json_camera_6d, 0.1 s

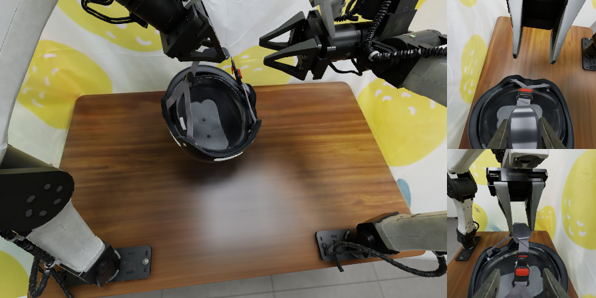R 78 -172 356, -100 10 1, -8 -89 44, 44. L -13 -169 344, 64 18 74, 26 87 -43, 32. Camera 580, 4 -43 -90
{"right": {"position": [0.078, -0.172, 0.356], "rotation": [-0.055, -0.438, -0.897, -0.080, -0.894, 0.441], "gripper": 0.044}, "left": {"position": [-0.013, -0.169, 0.344], "rotation": [0.720, -0.466, -0.514, 0.257, 0.867, -0.426], "gripper": 0.032}}

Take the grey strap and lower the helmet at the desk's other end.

{"right": {"position": [0.078, -0.172, 0.356], "rotation": [-0.055, -0.438, -0.897, -0.080, -0.894, 0.441], "gripper": 0.044}, "left": {"position": [-0.015, -0.169, 0.342], "rotation": [0.722, -0.462, -0.514, 0.260, 0.871, -0.417], "gripper": 0.000}}
